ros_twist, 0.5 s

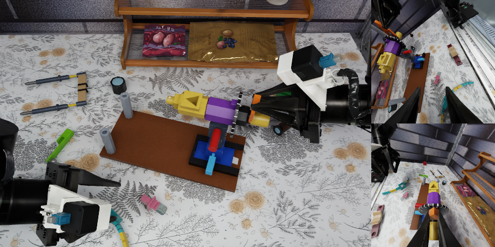R 274 -126 230, 33 88 -34, 94 -26 22, 15. L 142 113 156, 21 -80 -56, -86 12 -50, 49. Camera -30 4 590, 59 -2 -81, -2 -100 1

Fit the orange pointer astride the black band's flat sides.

right_twist: {linear: {x: 0.003, y: 0.003, z: -0.002}, angular: {x: 0.00, y: 0.00, z: 0.00}}
right_gripper: {position: 0.000}
left_twist: {linear: {x: 0.000, y: 0.000, z: 0.000}, angular: {x: 0.00, y: 0.00, z: 0.00}}
left_gripper: {position: 0.049}
